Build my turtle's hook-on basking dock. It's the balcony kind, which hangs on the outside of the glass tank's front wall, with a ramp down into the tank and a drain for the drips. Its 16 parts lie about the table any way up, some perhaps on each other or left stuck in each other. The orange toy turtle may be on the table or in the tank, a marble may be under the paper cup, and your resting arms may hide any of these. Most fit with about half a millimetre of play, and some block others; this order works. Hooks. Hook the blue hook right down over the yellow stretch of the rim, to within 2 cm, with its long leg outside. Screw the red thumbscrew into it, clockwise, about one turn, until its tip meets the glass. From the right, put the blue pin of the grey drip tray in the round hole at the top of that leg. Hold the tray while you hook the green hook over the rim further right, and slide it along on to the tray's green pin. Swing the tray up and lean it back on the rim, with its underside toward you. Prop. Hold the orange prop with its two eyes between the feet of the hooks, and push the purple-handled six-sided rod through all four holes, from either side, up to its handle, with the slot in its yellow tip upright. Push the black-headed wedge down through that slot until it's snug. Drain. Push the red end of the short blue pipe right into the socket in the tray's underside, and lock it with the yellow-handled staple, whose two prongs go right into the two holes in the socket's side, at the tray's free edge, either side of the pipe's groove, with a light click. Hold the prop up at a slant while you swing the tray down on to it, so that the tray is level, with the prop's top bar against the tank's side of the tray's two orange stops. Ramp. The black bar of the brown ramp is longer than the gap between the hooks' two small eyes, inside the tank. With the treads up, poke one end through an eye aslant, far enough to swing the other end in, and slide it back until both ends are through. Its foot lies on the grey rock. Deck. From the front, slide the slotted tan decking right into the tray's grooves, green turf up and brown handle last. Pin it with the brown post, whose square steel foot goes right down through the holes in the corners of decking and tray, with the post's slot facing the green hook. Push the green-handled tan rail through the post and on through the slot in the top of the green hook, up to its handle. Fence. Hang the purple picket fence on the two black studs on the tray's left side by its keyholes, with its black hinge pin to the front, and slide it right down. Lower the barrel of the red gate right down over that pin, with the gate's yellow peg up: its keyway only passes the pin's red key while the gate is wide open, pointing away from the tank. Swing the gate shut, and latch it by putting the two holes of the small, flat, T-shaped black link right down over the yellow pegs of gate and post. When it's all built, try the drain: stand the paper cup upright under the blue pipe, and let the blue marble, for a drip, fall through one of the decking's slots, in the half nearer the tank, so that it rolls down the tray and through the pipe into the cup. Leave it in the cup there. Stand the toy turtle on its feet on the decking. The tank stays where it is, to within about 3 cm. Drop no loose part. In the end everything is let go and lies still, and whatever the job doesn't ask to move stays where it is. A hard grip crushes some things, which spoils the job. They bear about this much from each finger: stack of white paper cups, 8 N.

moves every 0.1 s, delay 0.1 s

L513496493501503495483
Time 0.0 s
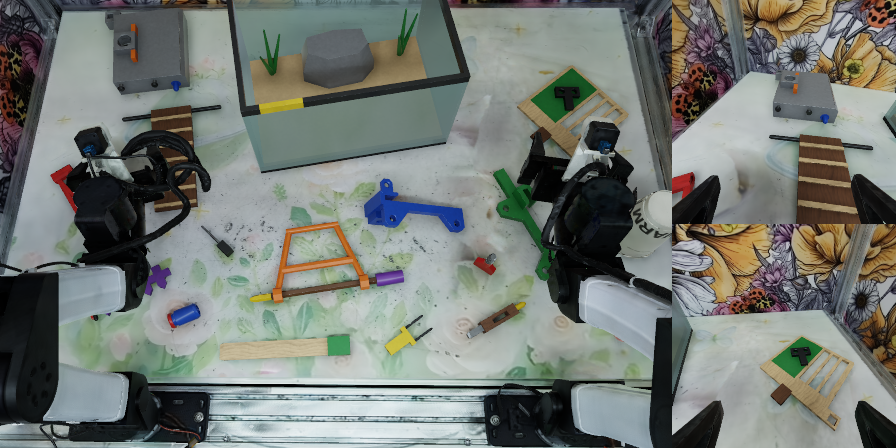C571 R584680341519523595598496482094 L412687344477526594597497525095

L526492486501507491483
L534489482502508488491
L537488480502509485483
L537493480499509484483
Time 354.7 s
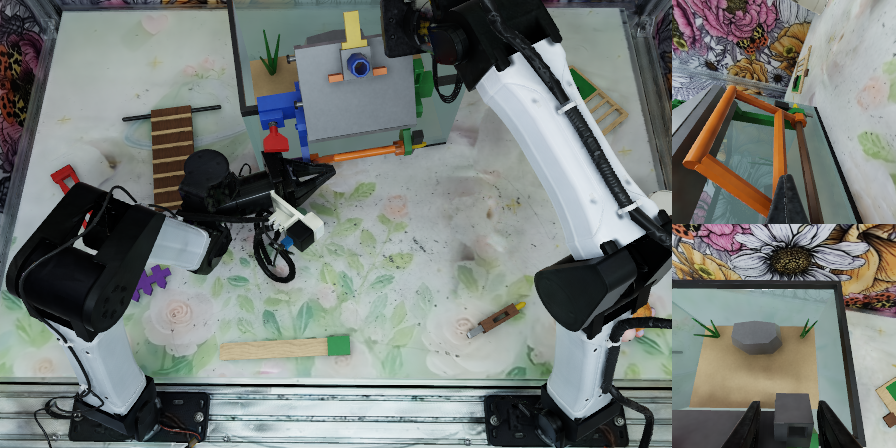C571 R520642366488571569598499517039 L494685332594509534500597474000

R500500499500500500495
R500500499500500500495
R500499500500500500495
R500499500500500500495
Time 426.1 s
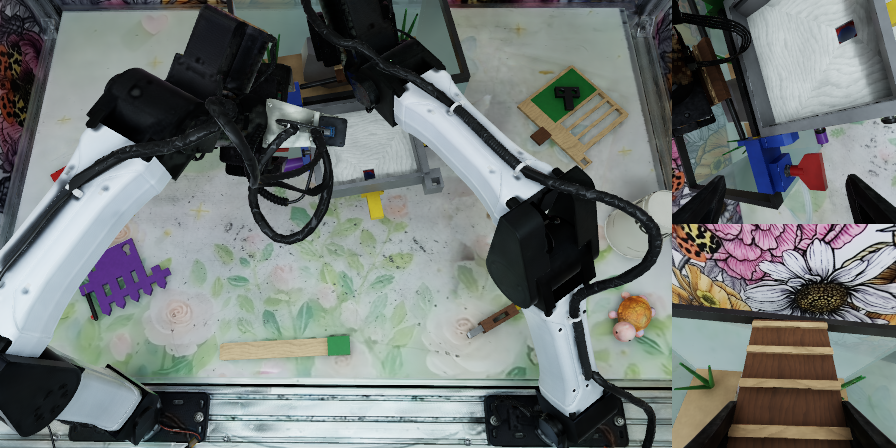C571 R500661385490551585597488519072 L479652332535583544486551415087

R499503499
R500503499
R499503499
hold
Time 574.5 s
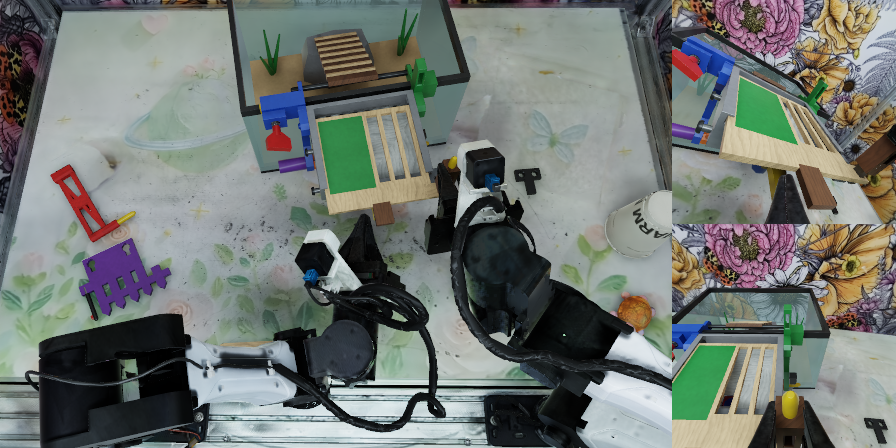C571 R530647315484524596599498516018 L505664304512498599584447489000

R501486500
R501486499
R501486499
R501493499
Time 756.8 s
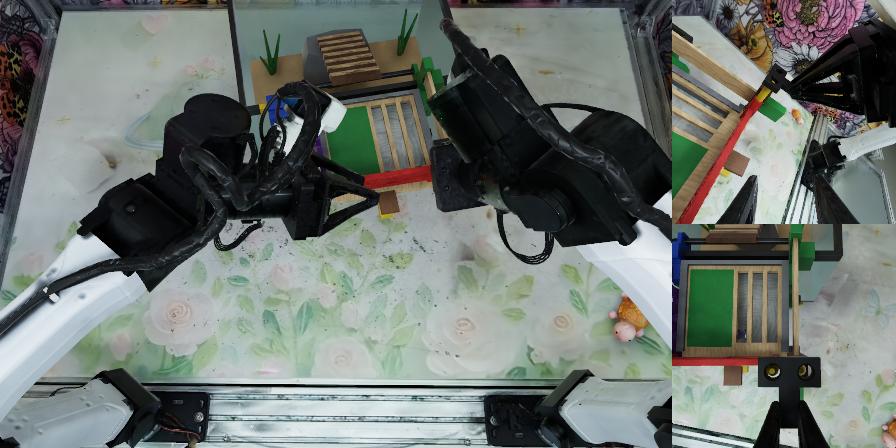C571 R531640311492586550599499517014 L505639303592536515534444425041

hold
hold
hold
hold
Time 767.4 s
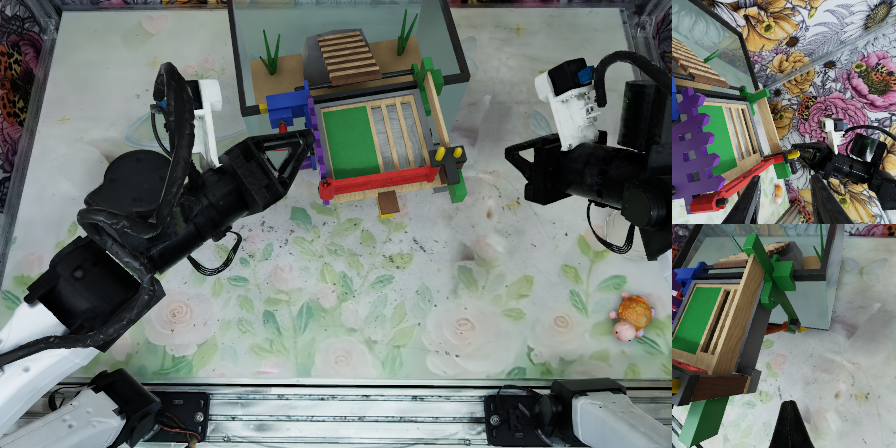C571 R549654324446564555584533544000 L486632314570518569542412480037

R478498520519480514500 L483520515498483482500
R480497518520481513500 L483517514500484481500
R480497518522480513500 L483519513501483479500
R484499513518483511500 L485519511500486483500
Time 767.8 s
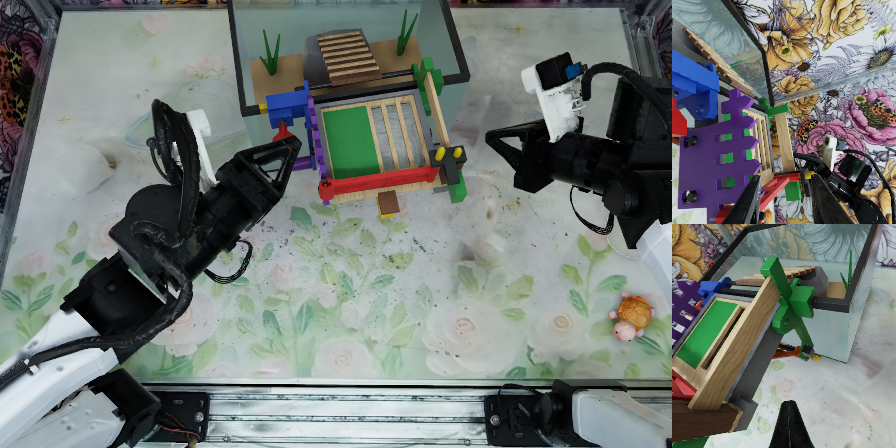C571 R545657332432549555573534560000 L482642318562510578530405489037

R484503514518482511500 L484524512499486482500
R484501515520481511500 L482523513500485479500
R487499511518483510500 L484521510500487483500
R487503510519483509500 L483525510499486481500
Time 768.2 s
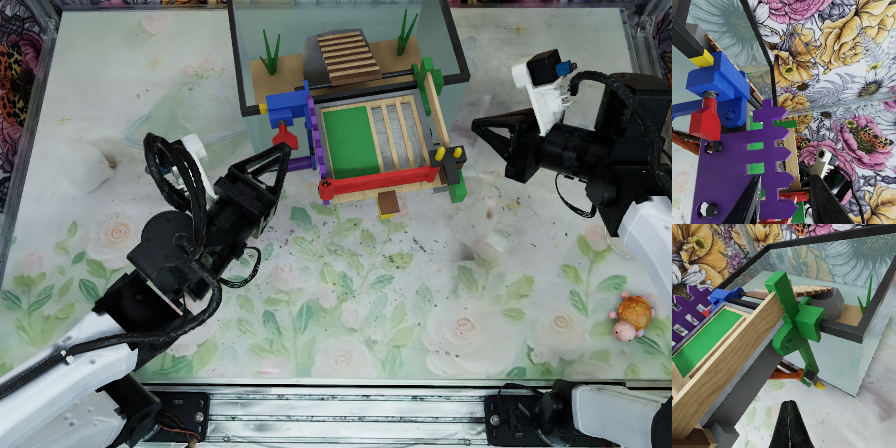C571 R542662338422537551562533571000 L479653321553506584518402496037

R486502510521482509500 L483520510502486478500
R488501507519484508500 L484519507501488482500
R489503506517484507500 L483519506501489483500
R490500503517484507500 L483508505504489481500
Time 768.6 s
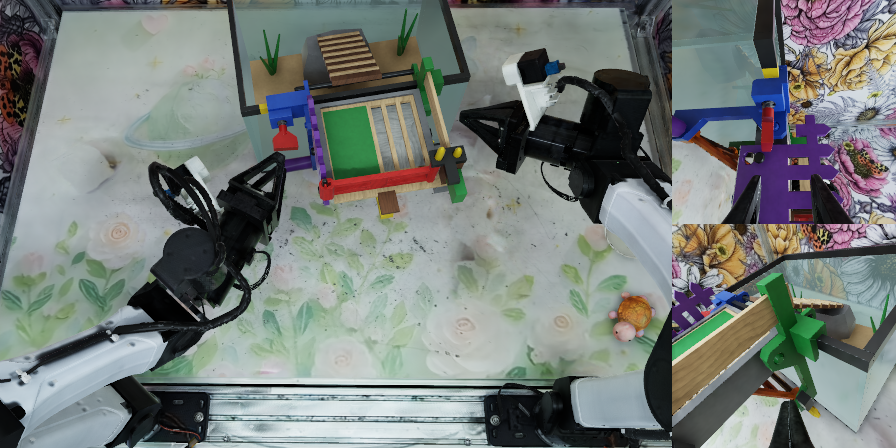C571 R539665343415526546552527581000 L477661323545501589505400499037

R490500503517485506500 L484513505503490483500
R492499503515486505500 L485515503501491485500
R493495502516487505500 L487503500502493488500
R493493502515488504500 L489497498503495491500
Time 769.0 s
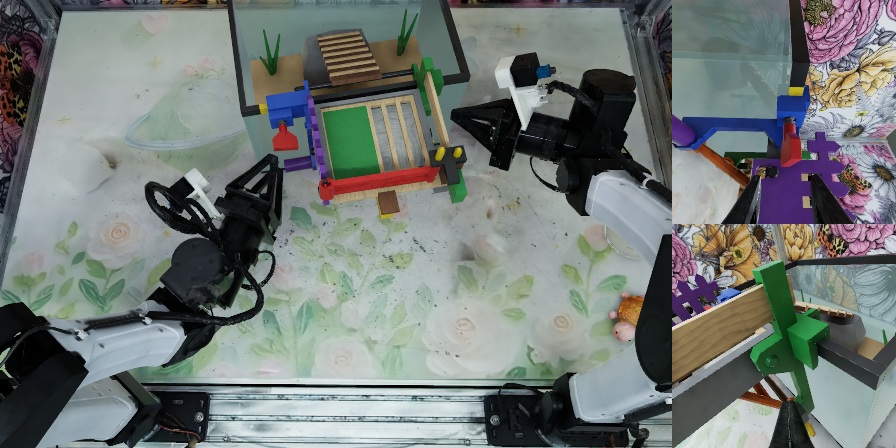C571 R537669346410518540543522587000 L475666325538496592492400498037

R494494501514489504500 L491498497502496495500
R494495500513489503500 L492504498500497498500
R494497500512490503500 L493509498498498500500
R495498500511490503500 L494511498497498500500
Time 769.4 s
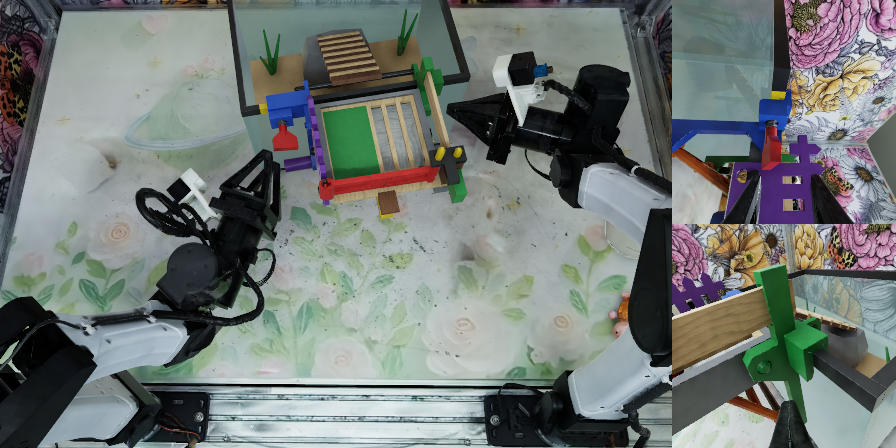C571 R536669349408513536538515591000 L474662325537490592487401495037

R495498498510491503500 L495510499497498501500
R497497496508492502500 L497506500
R497495494506493502500 L498503500
R498494494505494502500 L499503500
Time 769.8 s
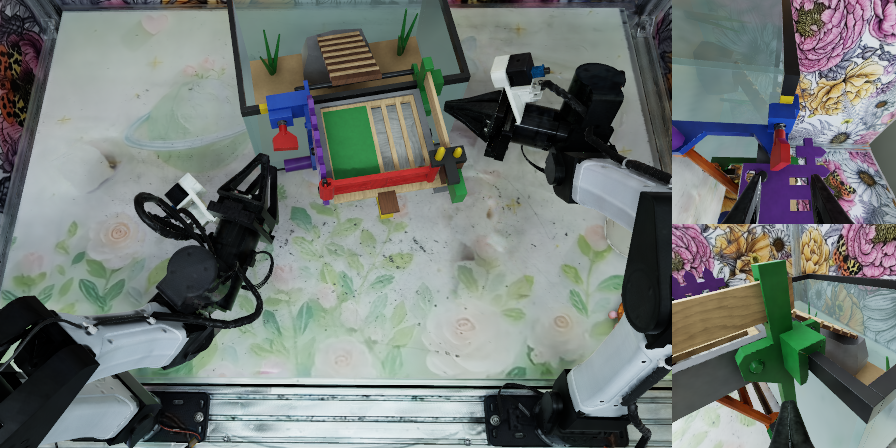C571 R535670350406510534535510593000 L473664325535492593487401496037

R498496494504494501500 L500502500
R499498494502495501500
R499499494502495501500
R499501494501496501500
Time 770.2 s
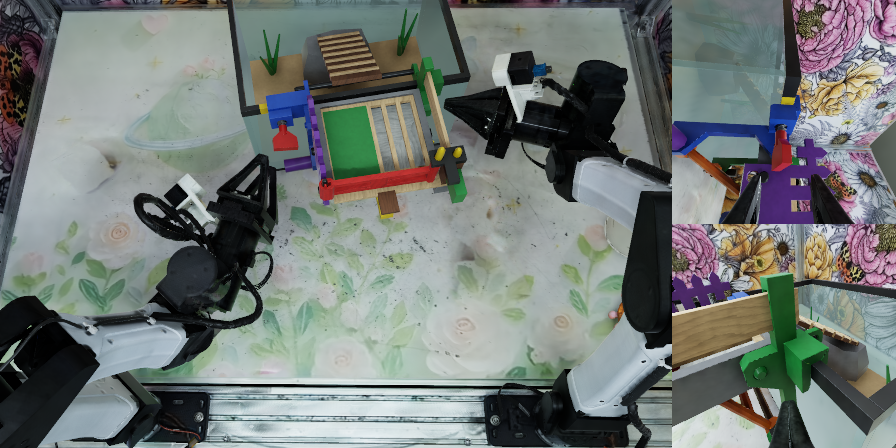C571 R535668350406509532532508594000 L472665325535492593487401497037

R499501496
R499501497
hold
hold
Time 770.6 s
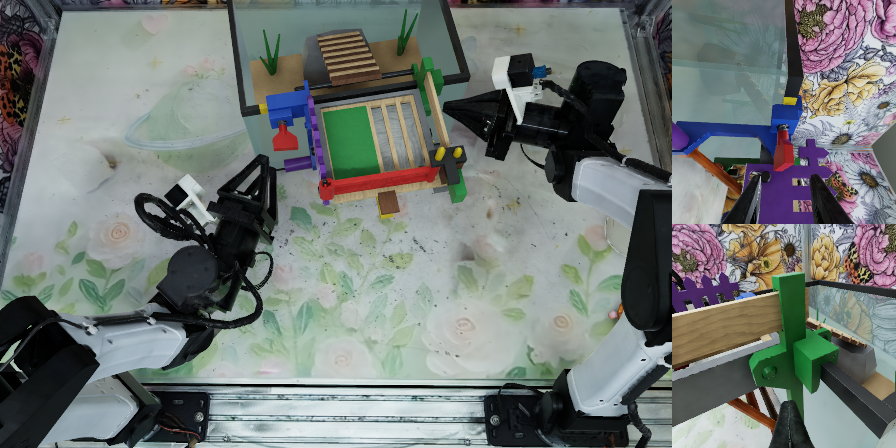C571 R535668349405508529530508595000 L472665325535493593488401497037

hold
hold
hold
R500502500
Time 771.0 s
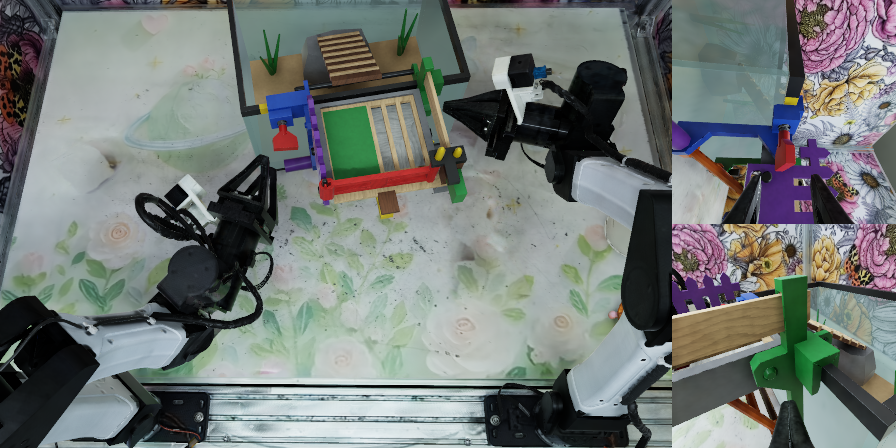C571 R535668349405508529530507595000 L473665325535493593488401497037

R500502500
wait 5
R493501502
R487501503499501499500
R487500503
R485499502
R488498503
R490498503
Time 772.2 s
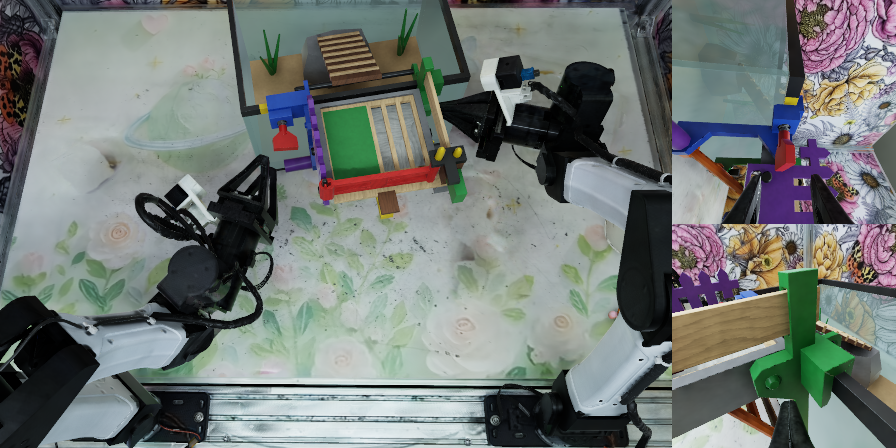C571 R531669349405509529530507595000 L473665325535493593488401497037

R491498503
R490498502
R490497501
R489497500
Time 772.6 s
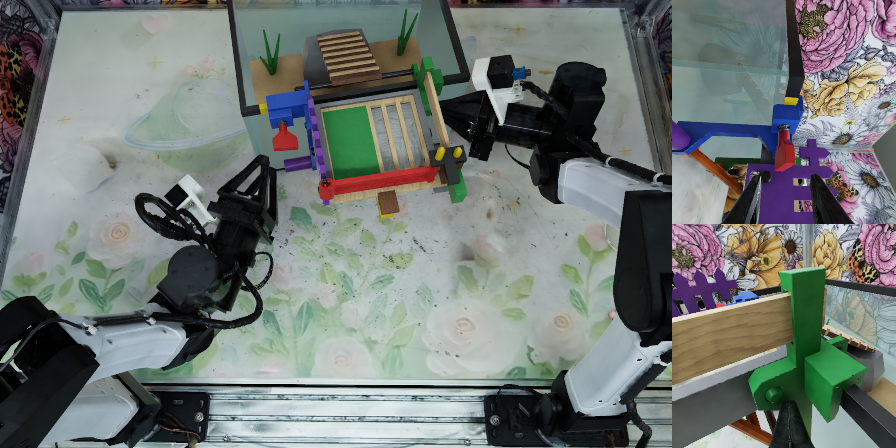C571 R529669350405509530531507595000 L472665325535493593488401497037

R490498499
R490498498
R490498497
R491498496
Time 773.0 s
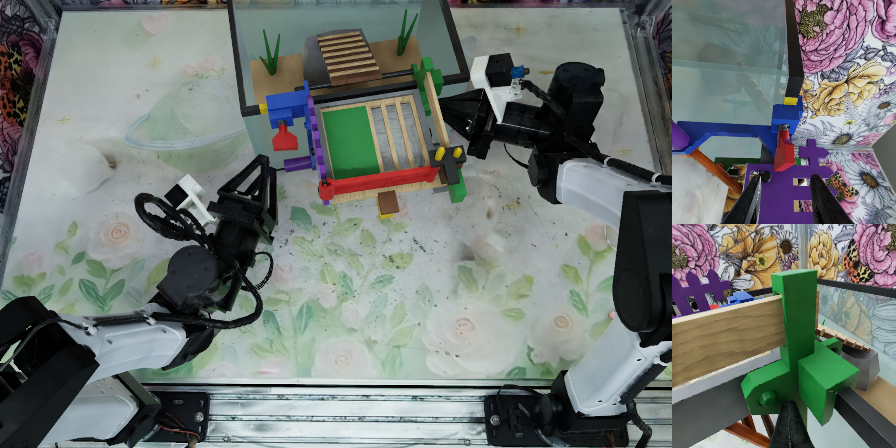C571 R529669350406509532533507594000 L472665325535493593488401497037

R491498496
R490498496
R491498496
R491498496
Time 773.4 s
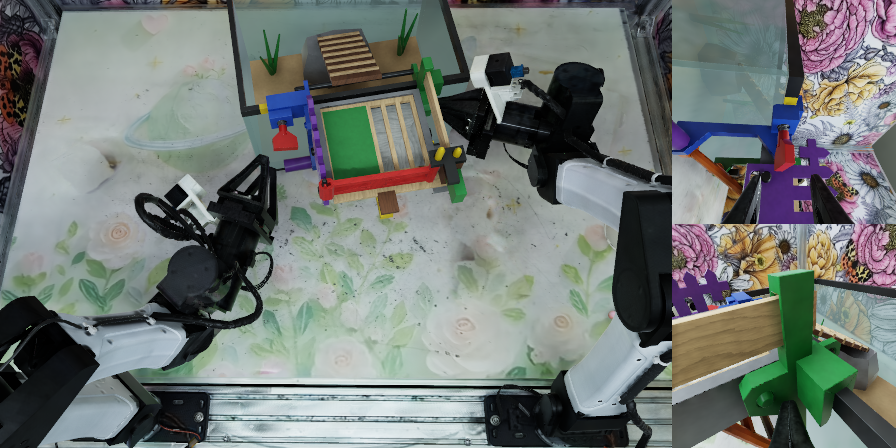C571 R528669351406509533534507594000 L472665325535493593488401497037

R492498495
R495498496
R498499497
R499499497
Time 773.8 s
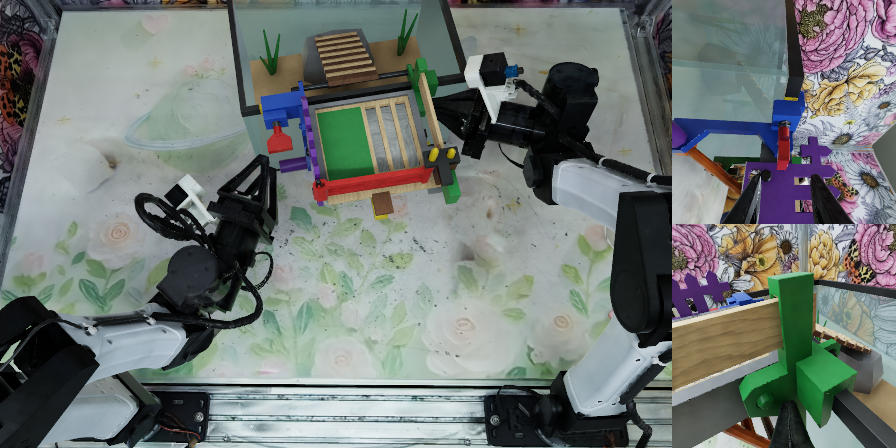C571 R527669350406509532533507594000 L472665325535493593488401497037

R499499497
R499499497
R499499497
R499499497
R499499497
R499499497
R499499498
R499499498
R499499498
R514499495500499500500
R528498493
R538499492498507497520
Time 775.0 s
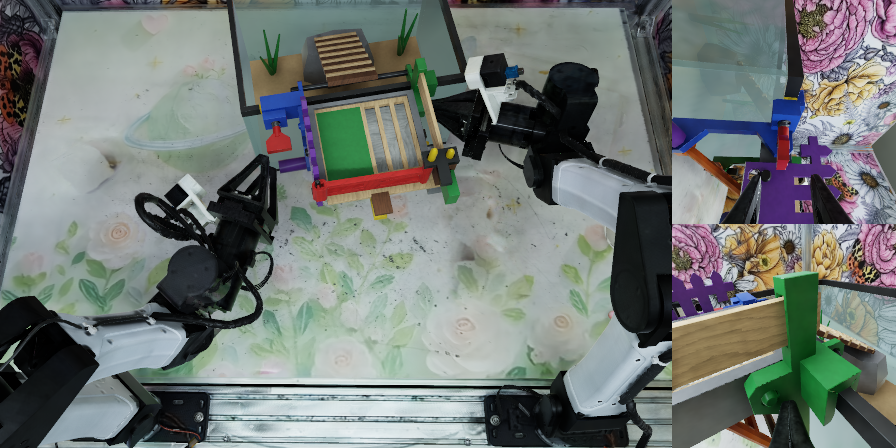C571 R527669348404509527527509596000 L473665325535493593488401497037

R546500496497516494520
R551499501496525489537
R552501505495529486524
R552508507492531483536
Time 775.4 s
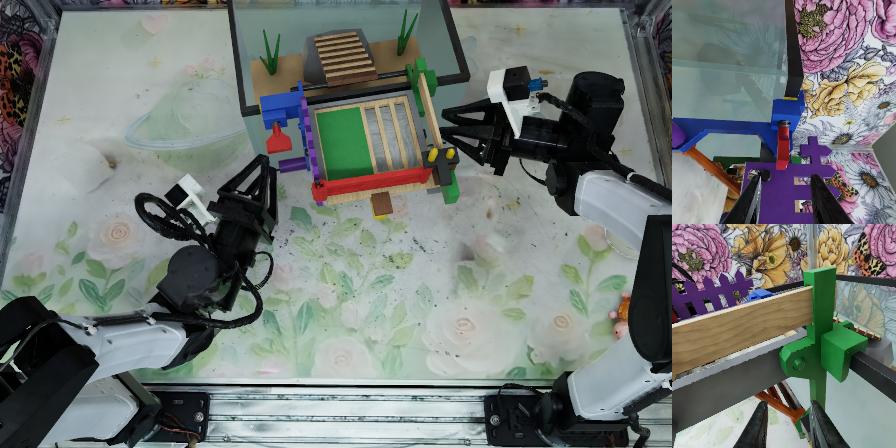C571 R535666341406513532533512594042 L473665325535493593488401497037

R554516507490532480524
R556520507488532478535
R557523505487532476523
R558523502486530475518
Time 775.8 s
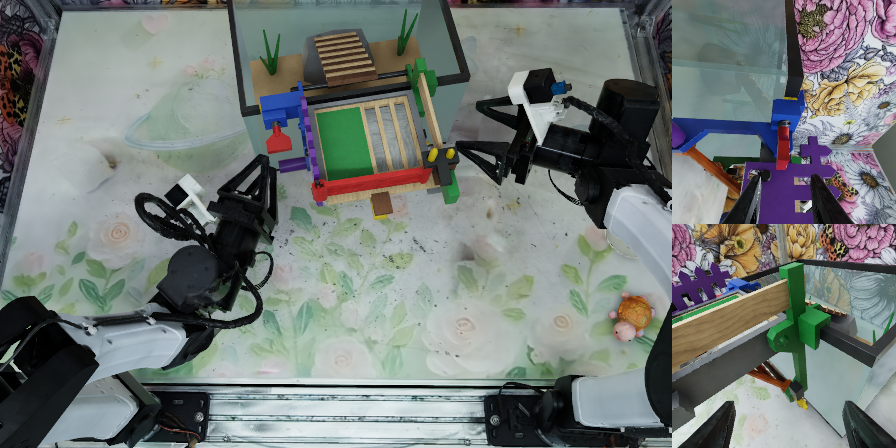C571 R544667339416528547552514584088 L473665325535493593488401497037

R559521501486528473506
R561518501487526472500
R562514500487524471500
R562514497487523470500
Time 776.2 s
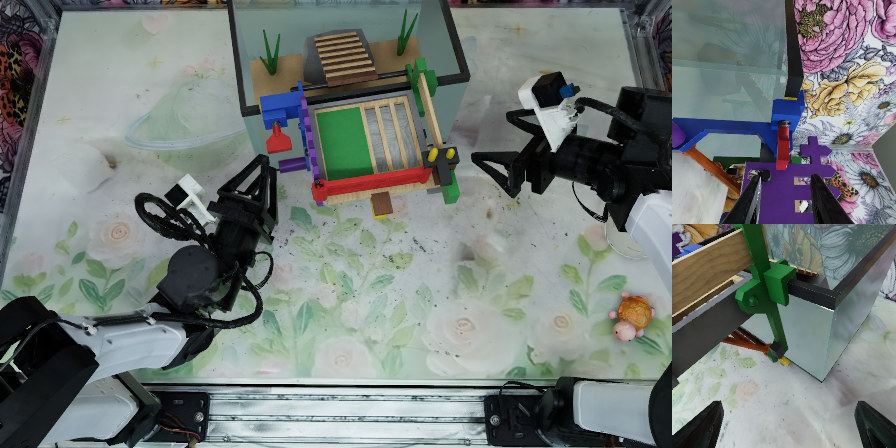C571 R553670337431549554567514573094 L473665325535493593488401497037

R563514494486521469500
R563514491485519468500
R564512489484518468500
R564513487483516468500
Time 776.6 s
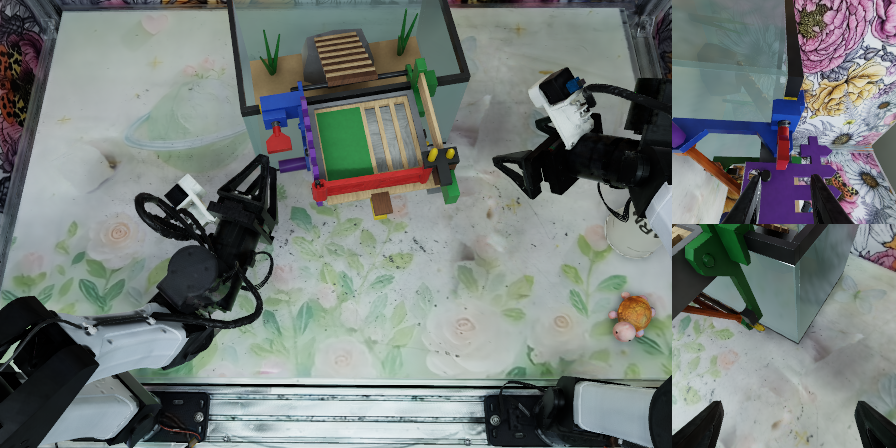C571 R563672335449568552576507565094 L473665325535493593488401497037

R564515485482514468500
R564518484480512468500
R565518482479511468500
R565515480478510468500
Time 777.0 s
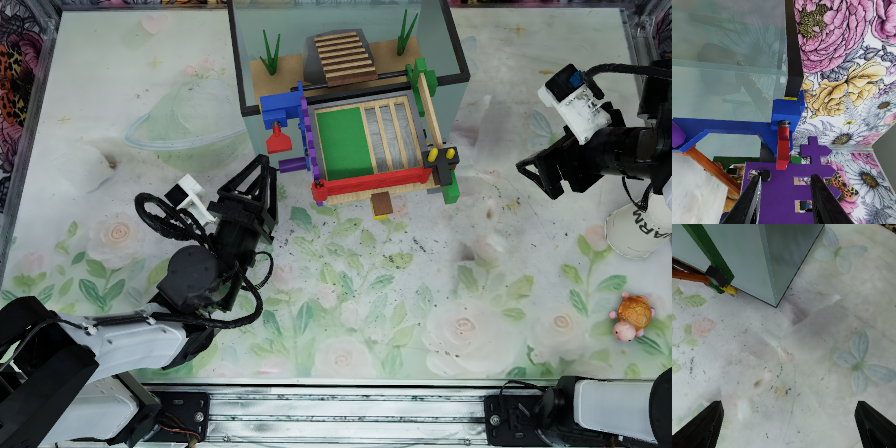C571 R572673333467584543579500561094 L473665325535493593488401497037

R565513479478508468500
R564511477478506469500
R564510476477505469500
R564509474476503470500
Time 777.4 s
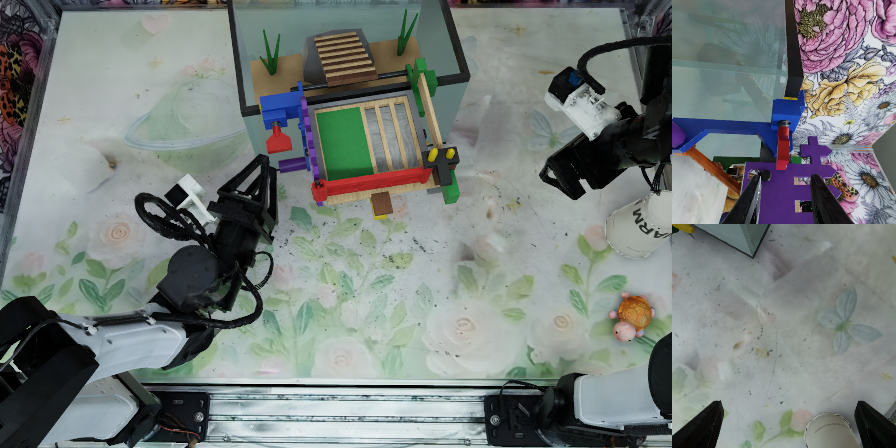C571 R581676330485595527579495561094 L473665325535493593488401497037

R564507474476502470500
R564505472475500471500
R564503470475499471500
R563501470474498472500
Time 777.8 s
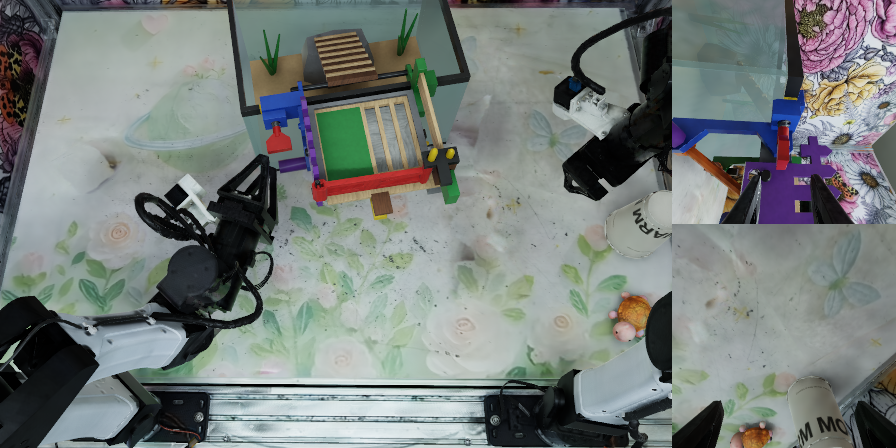C571 R591678327502600508576493565094 L473665325535493593488401497037

R562500470474497473500
R552498473479498477500
R550496473480497479500
R548494473481497480500
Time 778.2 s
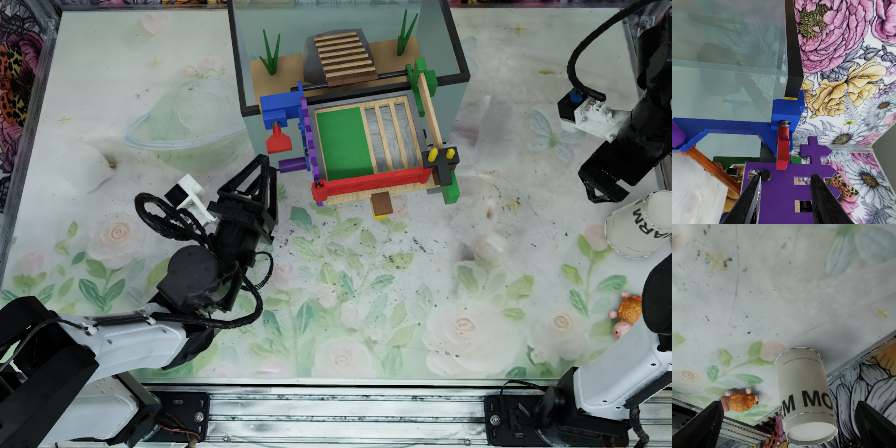C571 R598681324515599492572495570094 L473665325535493593488401497037

R549493476481497480500
R544494478484498483500
R542493479485498484500
R540492479486498484500
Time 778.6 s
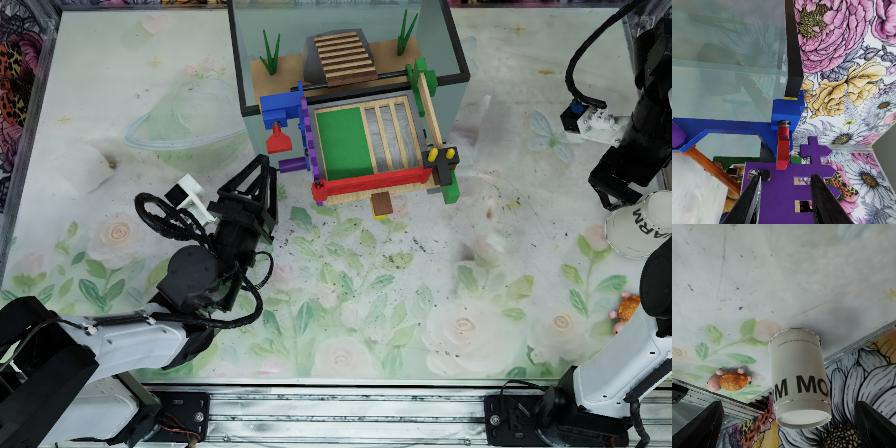C571 R603681322522596483568497573094 L473665325535493593488401497037

R540491480486498484500
R540492479485498485500
R540491480485498485500
R539491480485498485500
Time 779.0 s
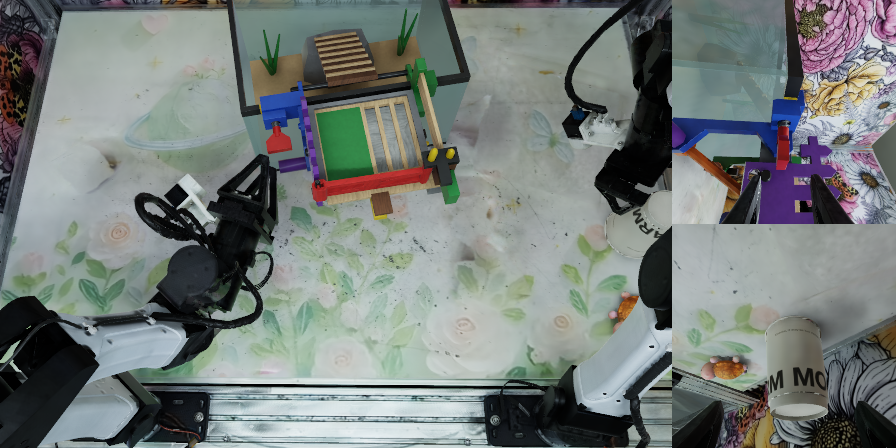C571 R606682321527594477566499575094 L473665325535493593488401497037

R536490480487499486500
R533490481489500488500
R531489482491500489500
R530489483492500489500
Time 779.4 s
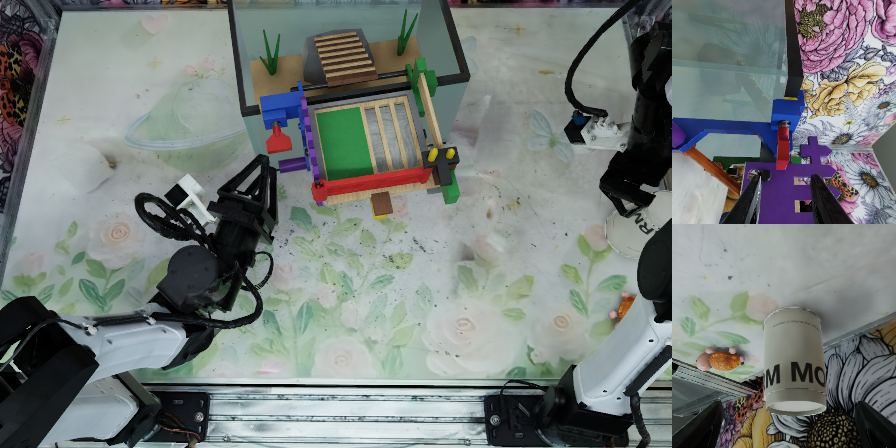C571 R607682320529592474565501576094 L473665325535493593488401497037

R530490484492500489500
R530490484492501489500
R526491486493500490500
R519492490494499491500
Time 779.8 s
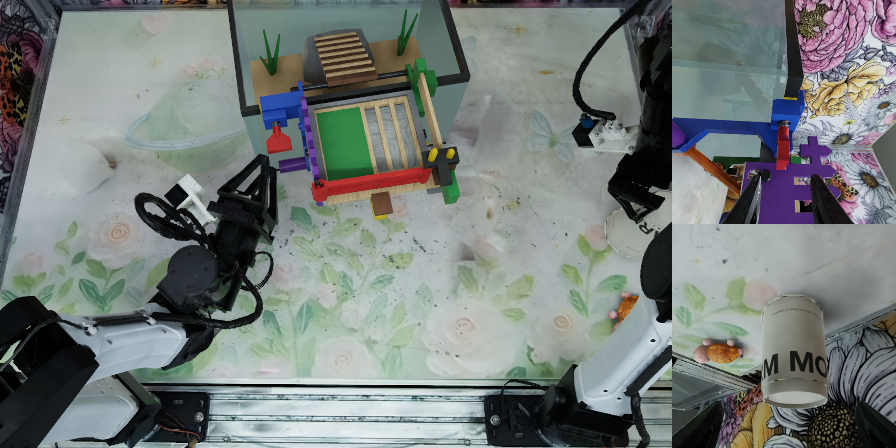C571 R612681317532590470566502575094 L473665325535493593488401497037

R512494495496498493500
R508496498498499494500
R505498500499499496500
R503499500
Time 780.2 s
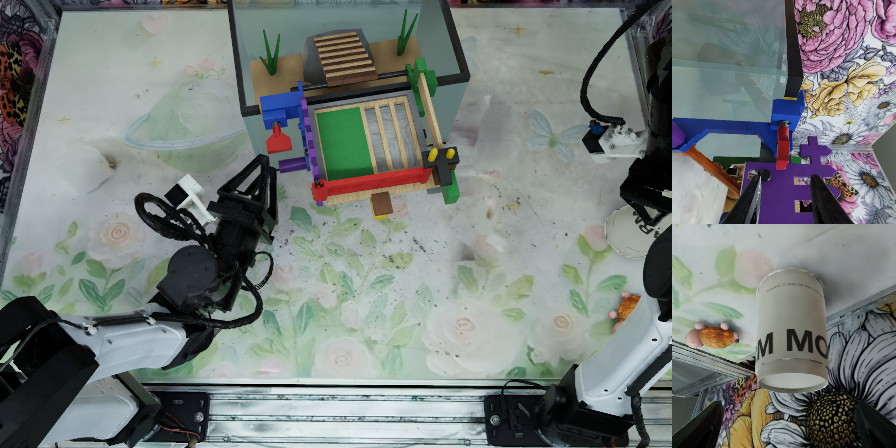C571 R614679316537587467565501576094 L473665325535493593488401497037

hold
hold
hold
hold
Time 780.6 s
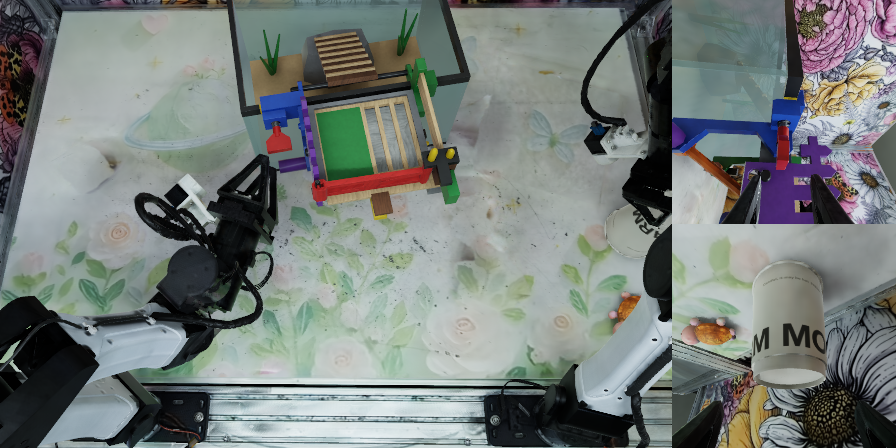C571 R615679316538586467565500576094 L473665325535493593488401497037

L501500500500500502500
L502499501499500504500
L502499501499500504500
L502502501499500504500
L502508500498501503500
L501510500497501503500
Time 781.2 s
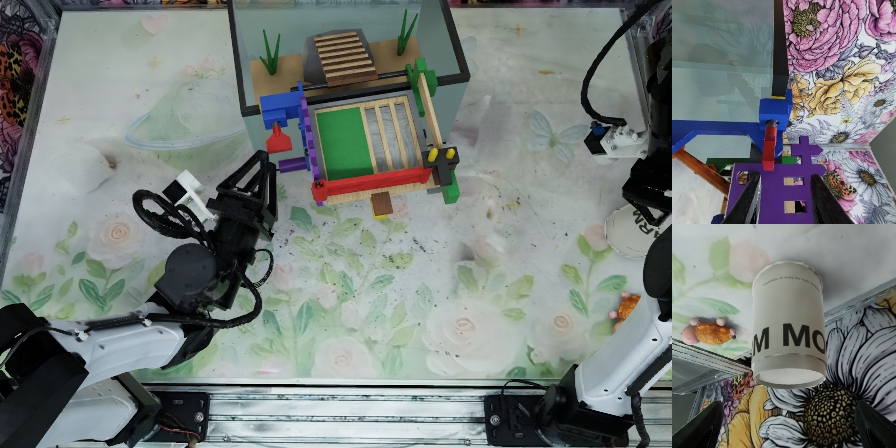C571 R615679316538586467565500576094 L473662325535491593489401495037

L501510500497500503500
L501510500497500503500
L501509500497500502500
L501507500
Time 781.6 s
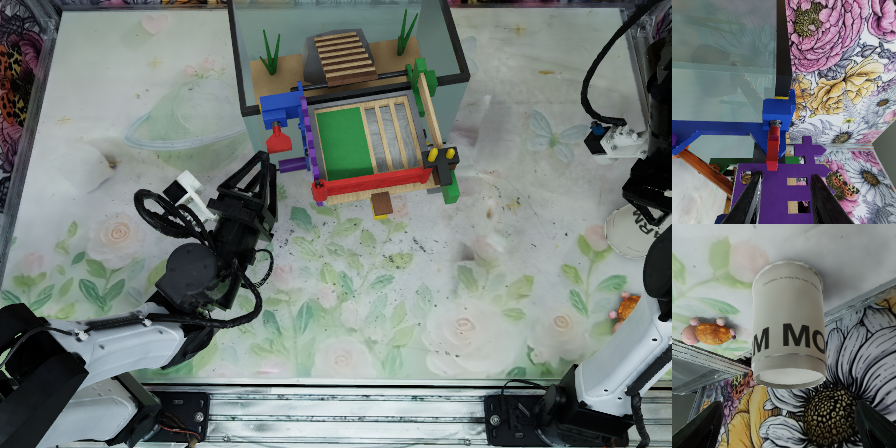C571 R615679316538586467565500576094 L473663325535493593490401496037

L501505500
L500504500
L500502500
hold
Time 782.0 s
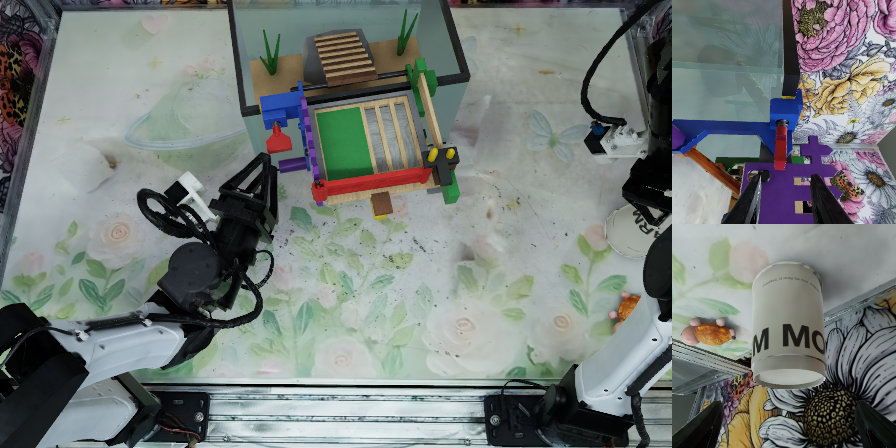C571 R615679316538587467565500576094 L473665325535495593492400498037

hold
hold
L503500507501500502500
L505501512502500503500
L506499514502500503500
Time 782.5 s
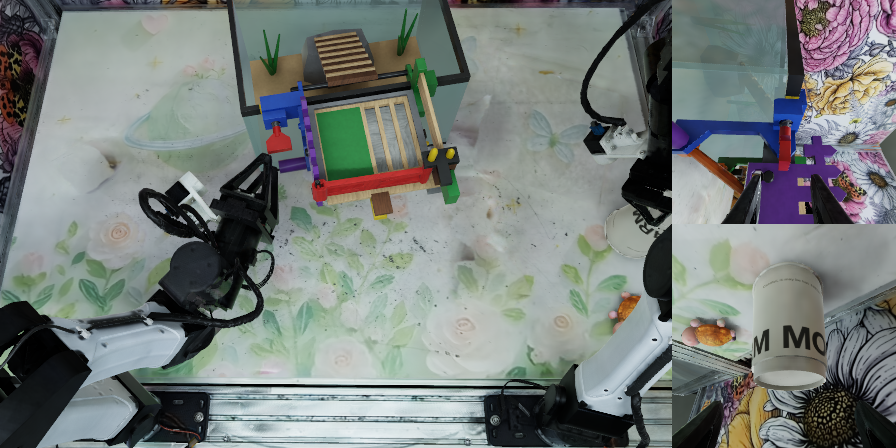C571 R615679316538587467565500576094 L474667326535497594494400499037

L505493513504501502500
L504489512505501501500
L504490512505501502500
L504491510504501502500
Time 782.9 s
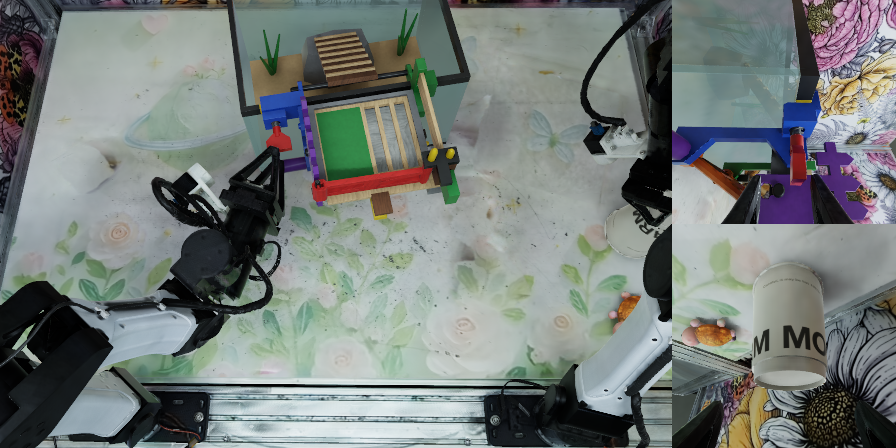C571 R615679316538587467565500576094 L476668330536498593497400499037

L503491509504500501500
L502491510504500500500
L502493510
L501492508
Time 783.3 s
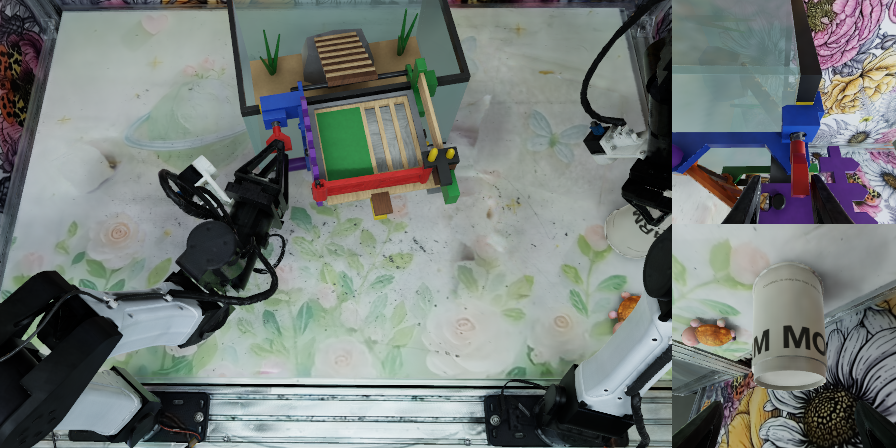C571 R615679316538587467565500576094 L477668332536498593498400498037

L500490505503500499500
L500490503503501499500
L499491503503500499500
L499491502503500499500
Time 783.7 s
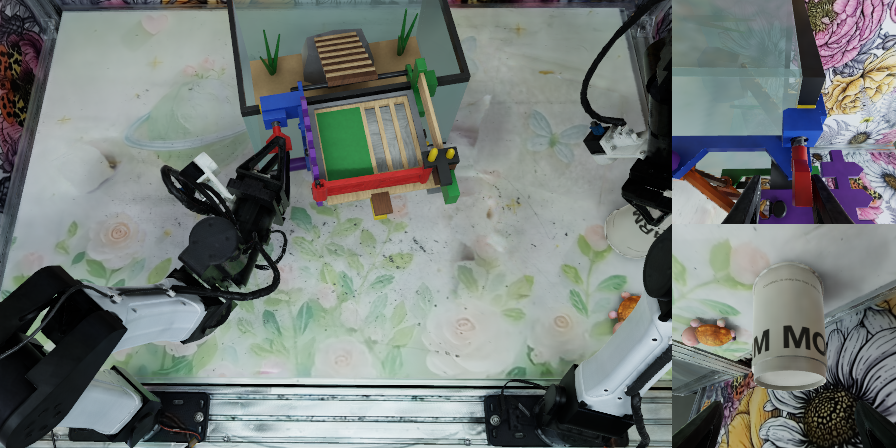C571 R615679316538587467565500576094 L477667333536497593498400498037

L499491502503500499500
L499492502
L500493501
L500495500
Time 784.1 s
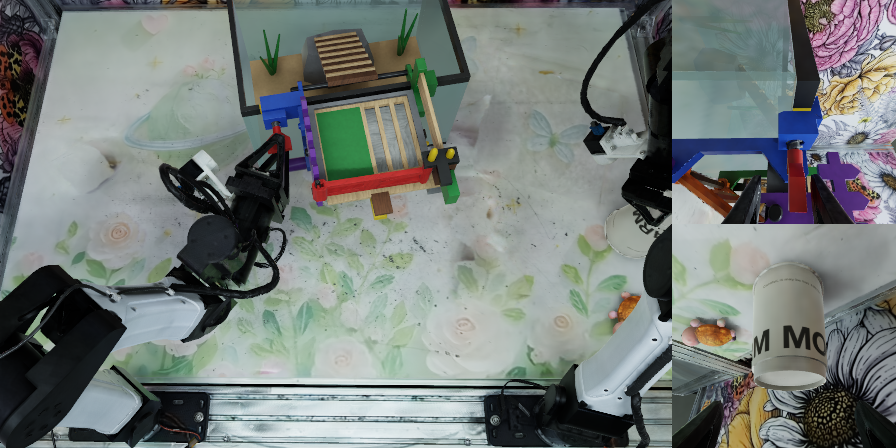C571 R615679316538587467565500576094 L477666333536496593497400496037

L500497500
hold
hold
hold
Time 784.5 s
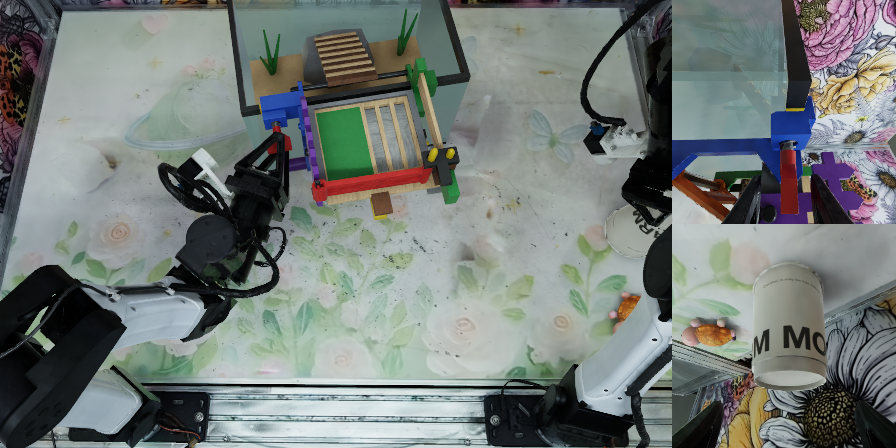C571 R615679316538587467565500576094 L477665333536495593497400495037

hold
L500500500500500500463
L500500500500500500463
L500500500500500500486
L500501500499500501492
